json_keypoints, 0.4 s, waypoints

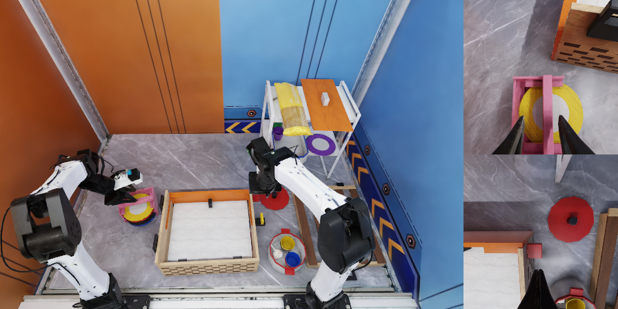R 335 -149 154, 26 7 -96, 2 -100 -6, 0. L 341 309 116, 18 -54 -82, -97 -26 -4, 40. Camera -140 -52 891, 65 0 -76, -1 -100 -1
{"right": {"points": [303.4, -157.3, 269.2, 334.5, -139.5, 154.2, 334.9, -159.4, 153.0]}, "left": {"points": [319.2, 373.7, 215.1, 311.6, 301.5, 114.9, 369.6, 317.1, 117.3]}}

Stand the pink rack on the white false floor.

{"right": {"points": [303.5, -157.2, 269.2, 334.5, -139.5, 154.2, 334.9, -159.4, 153.0]}, "left": {"points": [316.6, 372.1, 190.2, 308.5, 298.9, 90.9, 366.0, 314.8, 92.3]}}
